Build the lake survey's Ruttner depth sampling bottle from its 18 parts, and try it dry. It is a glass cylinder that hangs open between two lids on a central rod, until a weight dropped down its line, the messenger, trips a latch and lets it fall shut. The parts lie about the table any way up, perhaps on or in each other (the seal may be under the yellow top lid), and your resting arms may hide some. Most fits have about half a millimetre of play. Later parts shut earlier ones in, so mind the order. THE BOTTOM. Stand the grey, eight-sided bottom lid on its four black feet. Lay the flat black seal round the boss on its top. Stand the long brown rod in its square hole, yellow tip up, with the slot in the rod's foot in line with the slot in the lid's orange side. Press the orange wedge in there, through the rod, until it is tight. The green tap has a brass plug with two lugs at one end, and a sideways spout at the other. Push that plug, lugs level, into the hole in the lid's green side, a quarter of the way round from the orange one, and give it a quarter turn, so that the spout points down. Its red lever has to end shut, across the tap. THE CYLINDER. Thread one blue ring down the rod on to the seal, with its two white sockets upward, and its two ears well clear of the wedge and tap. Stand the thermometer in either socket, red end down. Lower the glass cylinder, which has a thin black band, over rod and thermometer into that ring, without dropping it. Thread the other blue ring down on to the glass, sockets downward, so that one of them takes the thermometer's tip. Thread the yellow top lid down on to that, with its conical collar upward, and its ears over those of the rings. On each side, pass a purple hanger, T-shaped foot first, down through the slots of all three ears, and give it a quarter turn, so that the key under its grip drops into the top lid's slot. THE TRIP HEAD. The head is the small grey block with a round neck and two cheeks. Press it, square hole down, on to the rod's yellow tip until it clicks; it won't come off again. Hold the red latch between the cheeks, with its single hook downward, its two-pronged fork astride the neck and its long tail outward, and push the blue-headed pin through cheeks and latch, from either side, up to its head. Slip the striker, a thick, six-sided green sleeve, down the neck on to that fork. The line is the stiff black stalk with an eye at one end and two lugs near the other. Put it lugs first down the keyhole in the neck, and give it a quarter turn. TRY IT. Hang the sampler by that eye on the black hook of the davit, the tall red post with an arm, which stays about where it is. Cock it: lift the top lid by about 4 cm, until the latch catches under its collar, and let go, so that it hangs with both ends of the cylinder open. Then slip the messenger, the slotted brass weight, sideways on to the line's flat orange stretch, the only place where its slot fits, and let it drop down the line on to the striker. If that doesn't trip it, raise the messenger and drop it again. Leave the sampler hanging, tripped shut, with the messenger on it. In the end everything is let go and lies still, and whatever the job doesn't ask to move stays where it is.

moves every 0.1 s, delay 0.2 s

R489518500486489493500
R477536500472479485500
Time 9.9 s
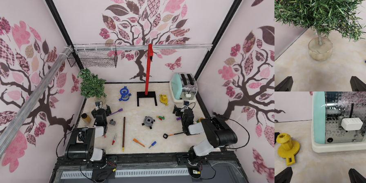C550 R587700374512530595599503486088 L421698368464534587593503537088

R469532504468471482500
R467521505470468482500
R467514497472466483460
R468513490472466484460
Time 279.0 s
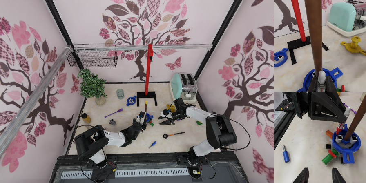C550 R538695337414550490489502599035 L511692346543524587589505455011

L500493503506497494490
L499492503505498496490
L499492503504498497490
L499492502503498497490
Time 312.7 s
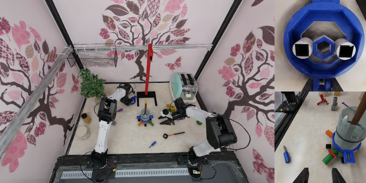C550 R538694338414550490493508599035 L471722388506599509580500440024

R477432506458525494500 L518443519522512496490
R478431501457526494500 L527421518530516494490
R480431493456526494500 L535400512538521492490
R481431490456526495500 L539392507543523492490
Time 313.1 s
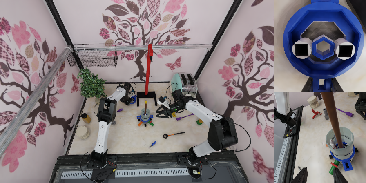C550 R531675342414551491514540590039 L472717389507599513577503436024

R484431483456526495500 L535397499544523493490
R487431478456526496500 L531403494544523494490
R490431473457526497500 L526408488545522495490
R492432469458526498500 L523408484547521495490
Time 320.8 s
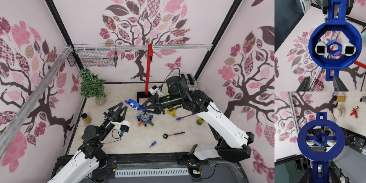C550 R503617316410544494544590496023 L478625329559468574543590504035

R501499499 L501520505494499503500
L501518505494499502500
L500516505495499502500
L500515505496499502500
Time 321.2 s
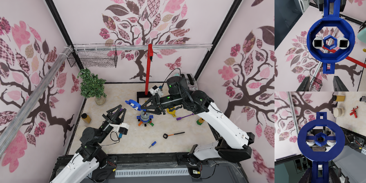C550 R503617316410544494544590496023 L476627327559471575542591503035

L500512504496500501500
L500507502
hold
hold
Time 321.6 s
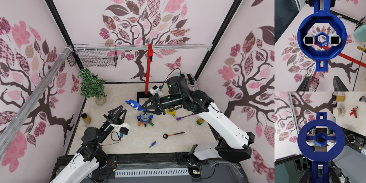C550 R504617316410544494544590496023 L477631328560475576540592499035

hold
R503507507515492498490
R507516514531485495490
R509522523539480494490
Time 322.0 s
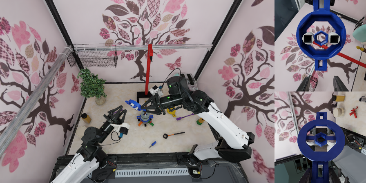C550 R504617316410544494544590497023 L477631328560475576540591498035

R509526528541478493490
R511527530540476492490
R512525528540475493490
R515523526539473494490
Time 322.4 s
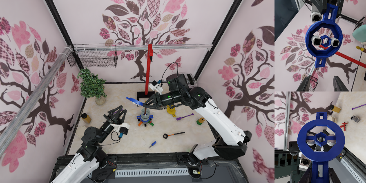C550 R507622324414551498547581535023 L477631328560475576540591498035

R516523524538472494490
R517522524537471495490
R517522523537470495490
R518523523536469496490
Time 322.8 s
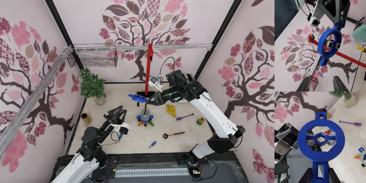C550 R512629335418557501540556572023 L477631328560475576540591498035

R519523523535469497490
R518524521529473498490
R516525519524476499490
R512525512516481500490
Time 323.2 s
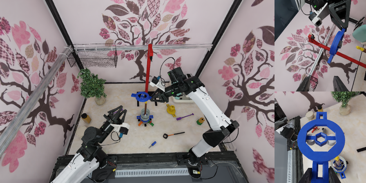C550 R519636346421561503521522595023 L477631328560475576540591498035

R509526507510485500490
R506526502504489500490
R504523501501491501490
R502519500499493502490
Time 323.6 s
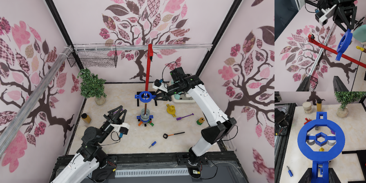C550 R524642352422563504505500600023 L477631328560475576540591498035

R502517499497495502490
R500513498495496502490
R499509497494498503490
R498507497493498503490
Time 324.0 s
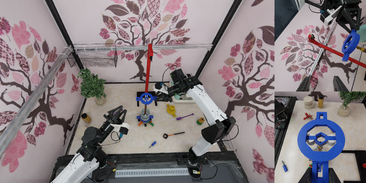C550 R526646353423564503499495600023 L477631328560475576540591498035

R498507497493499503490
R498507496493499503490
R498508496492499503490
R498507497493499502490
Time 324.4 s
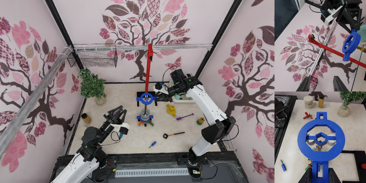C550 R526646353423564502498494600023 L477631328560475576540591498035

R498505498495500501490
R499503497496500500490
R500501497
R500500497
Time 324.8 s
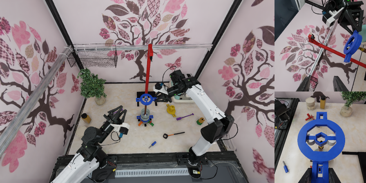C550 R526648353422562499497498600023 L477631328560475576540591498035

hold
hold
hold
hold
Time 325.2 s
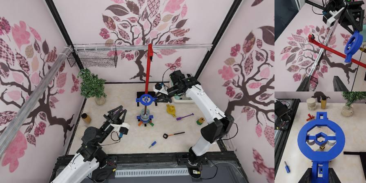C550 R526648353422562498497500600023 L477631328560475576540591498035

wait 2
R500501503
R499503506500499499490
R499503506
R499501505
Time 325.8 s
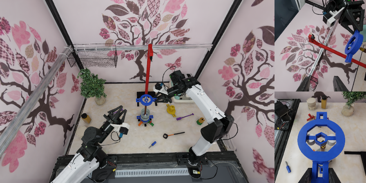C550 R526648352422562497498501600023 L477631328560475576540591498035

R500498502
R501495501503499500490
R500496501503499500490
R500497501503499500490
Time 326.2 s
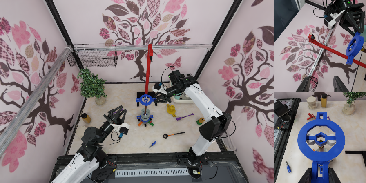C550 R525650354422563496498504600023 L477631328560475576540591498035

R500498501
hold
hold
hold
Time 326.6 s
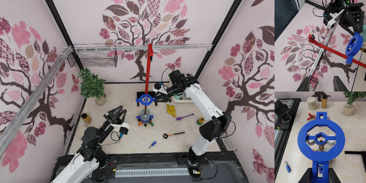C550 R525649354422563496497502600023 L477631328560475576540591498035

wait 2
R501503501
R501506501
R501508500501500500490
R501508500
R501506500
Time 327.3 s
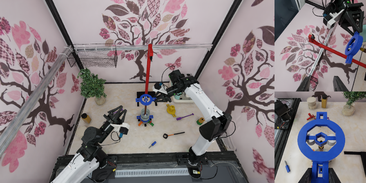C550 R525649354422563496496502600023 L477631328560475576540591498035

hold
hold
R502501499
R502501498
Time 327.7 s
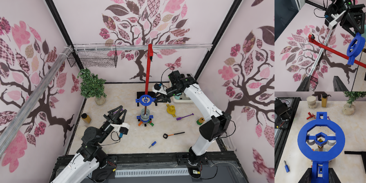C550 R525651354422563496496502600023 L477631328560475576540591498035

R502500499
R502498499
R501497500
R501498500
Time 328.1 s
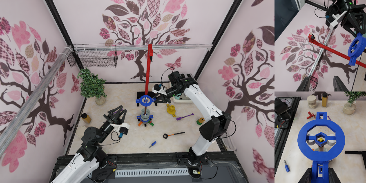C550 R525652354422563496496502600023 L477631328560475576540591498035

hold
hold
hold
R499509504502500501490
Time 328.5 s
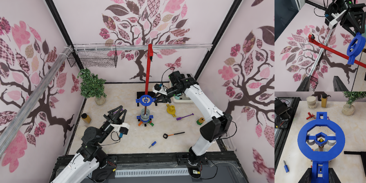C550 R526651354422563497496501600023 L477631328560475576540591498035

R497517508505500502490
R497529508504500502490
R497533507504499502490
R497535507504499502490
R497536507505500502490
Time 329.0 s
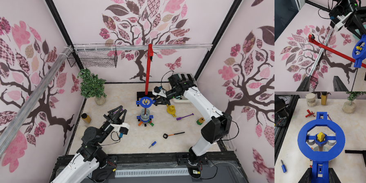C550 R526658354422563497496501600023 L477631328560475576540591498035

R497535507505500502490
R497534506505500502490
R497531506504500502490
R498530504502500501490
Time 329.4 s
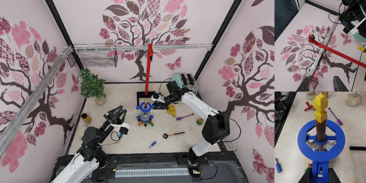C550 R526673353422563496496501600023 L477631328560475576540591498035

R499525502
R499522501499500500490
R499515501
R498508502
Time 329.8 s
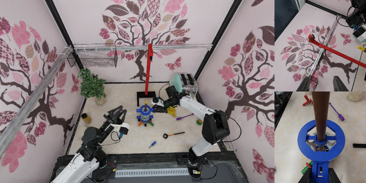C550 R526682353422563497496500600023 L477631328560475576540591498035

R498507501
R499507501
R499507500
R499507500
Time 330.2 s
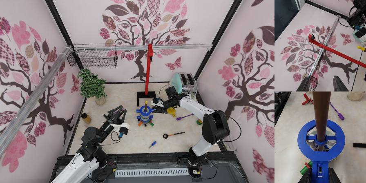C550 R526683353422563497496499600024 L477631328560475576540591498035

R499507500
R499506500
R499503500
hold
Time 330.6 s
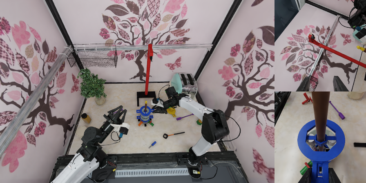C550 R526685353422563496496501600024 L477631328560475576540591498035

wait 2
R499502500500499501490
R500505500
R500507500
R500508499
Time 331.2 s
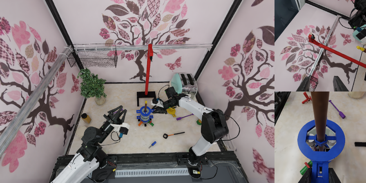C550 R526686353423563496496502600024 L477631328560475576540591498035

R500507500
R500505500
R499503500
R500502500
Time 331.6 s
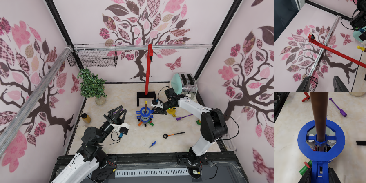C550 R526688353423563496496502600024 L477631328560475576540591498035

hold
hold
hold
hold
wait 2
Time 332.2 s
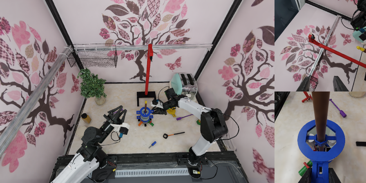C550 R526688353422562496496501600024 L477631328560475576540591498035

hold
hold
R500501500500500500526
R500501499500500500526
R500501500500500500522
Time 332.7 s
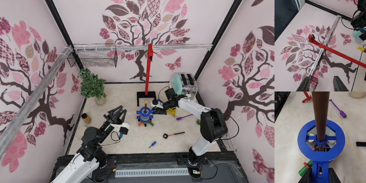C550 R526688353422562496495501600025 L477631328560475576540591498035

hold
R500497500
R500497500
R500498500
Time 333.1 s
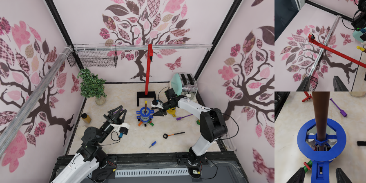C550 R526689353422562495495502600048 L477631328560475576540591498035

R500498500
R510489495498499499500
R521481490495499497500
R534479508498509491500
R542480526503519487500
R546494533504529482500
R548506535503535480500
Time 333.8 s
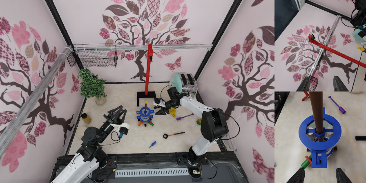C550 R534686356425566500502503600048 L477631328560475576540591498035

R542516534505540480500
R537523535507544481500
R528521532511545485500
R521514531515545489500
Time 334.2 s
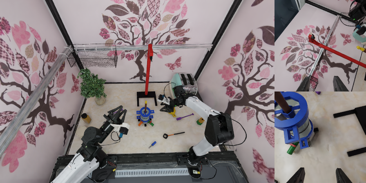C550 R545689363440577520531499595048 L477631328560475576540591498035

R516505527519545494500
R517497526522546498500
R522492522523547499500
R526489518524548500500
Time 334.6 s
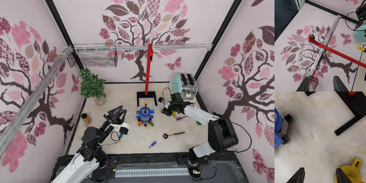C550 R550700365464583544562486577048 L477631328560475576540591498035

R528484514525548501500
R529480510527547501500
R527473507530545505500
R526468505533544508500
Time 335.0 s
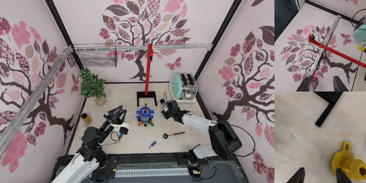C550 R555704365490575565585473545048 L477631328560475576540591498035

R523469507536542513500
R519470510538541518500
R519479510538539521500
R520488508537538522500
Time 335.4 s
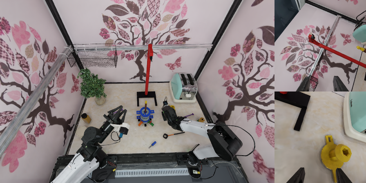C550 R559702364513558580595470506048 L477631328560475576540591498035

R519493504536533522500
R515492502536529523500
R516497506529521516500
R518503512520515510500
